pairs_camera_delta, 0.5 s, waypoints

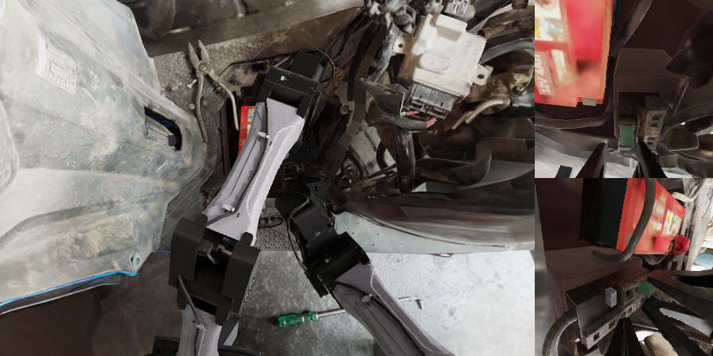R 65 -1 734, -8 -58 81, -17 -79 -59, 0. L 35 -33 733, 5 33 94, 99 -13 0, 29. Camera 774, -6 -16 -98

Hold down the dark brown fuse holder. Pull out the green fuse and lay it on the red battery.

R: position x=+7 y=+11 z=+20 rotation rx=-3.0 ry=+1.2 rz=-1.2 | L: position x=+4 y=-8 z=+5 rotation rx=+3.4 ry=+1.2 rz=-0.2 grip=-1
